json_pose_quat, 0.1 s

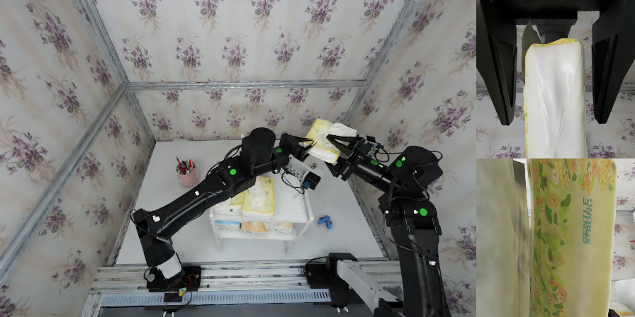R 237 -191 486, 72 69 -1, -1 0 -100, 62. L 241 -146 486, 39 -92 -2, -1 2 -100, 20. Camera -131 69 876, 64 -2 -77, -2 -100 1
{"right": {"position": [0.237, -0.191, 0.486], "rotation": [0.650, -0.650, 0.283, -0.274], "gripper": 0.062}, "left": {"position": [0.241, -0.146, 0.486], "rotation": [0.141, -0.143, 0.699, -0.686], "gripper": 0.020}}

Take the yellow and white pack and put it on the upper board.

{"right": {"position": [0.218, -0.199, 0.483], "rotation": [0.653, -0.658, 0.275, -0.253], "gripper": 0.067}, "left": {"position": [0.233, -0.143, 0.497], "rotation": [0.185, -0.185, 0.662, -0.702], "gripper": 0.000}}
